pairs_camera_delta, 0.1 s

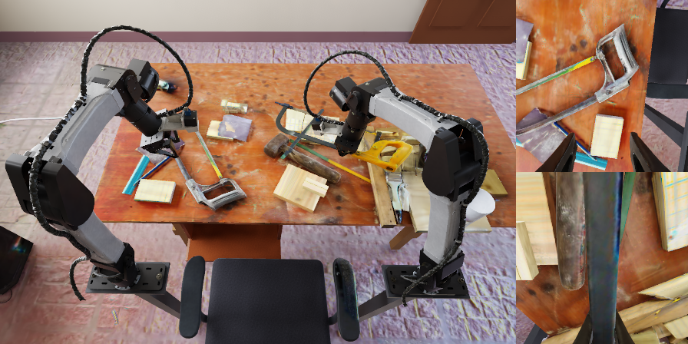R 259 -63 927, -2 51 86, 46 -76 46, 15. L -220 -66 806, 38 48 79, 7 84 -55, 48. Camera 858, -1 -53 -85

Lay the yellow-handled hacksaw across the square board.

R: position x=-14 y=+3 z=-6 rotation rx=+0.6 ry=-9.8 rz=-12.1 grip=-15 | L: position x=+0 y=+0 z=+0 rotation rx=+0.1 ry=+0.0 rz=+0.0 grip=-1
